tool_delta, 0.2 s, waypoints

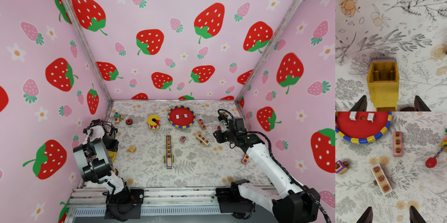R 314 716 417, -17 77 61, 96 0 28, 43. L -343 840 363, 4 100 -1, 99 -4 -15, 56. Camera 904, 1 78 63, 100 -2 0

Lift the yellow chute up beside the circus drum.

R500500500500500500501 L503494498503503500501
